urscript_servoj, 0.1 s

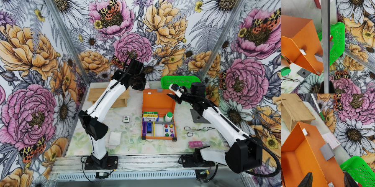R joints 11 70 56 -11 -29 -40, 360 -147 286, 68 63 -36, 73 -54 43, 45. L joints -34 105 121 -61 4 -104, 391 26 341, 55 -45 -70, 71 -19 68, 5. Camera -155 65 881, 65 -2 -76, -2 -100 0
servoj([0.1937, 1.2250, 0.9751, -0.1837, -0.4991, -0.7041]) # right
rq_move(134) # right
servoj([-0.6009, 1.8357, 2.1118, -1.0565, 0.0675, -1.8117]) # left
rq_move(243) # left

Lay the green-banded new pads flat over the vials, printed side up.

servoj([0.2444, 1.3321, 0.9997, 0.0054, -0.6207, -0.8204]) # right
rq_move(131) # right
servoj([-0.6149, 1.8406, 2.1453, -1.1444, 0.0998, -1.8354]) # left
rq_move(255) # left
